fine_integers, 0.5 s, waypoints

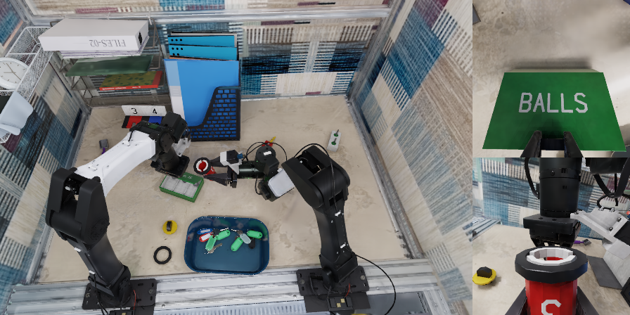R 316 44 141, 2 100 5, 98 -3 18, 40. L 335 147 105, 16 -6 -99, -40 -91 0, 22. Camera -148 -19 889, 56 -3 -83, -6 -100 0
31604,4433,14115,-11082,-12925,-13808,3996,33470,14739,10481,30325,-6416,2595,2205

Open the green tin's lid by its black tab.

31604,4434,14115,-11082,-12924,-13806,0,32268,15563,10511,30535,-6270,1585,2038
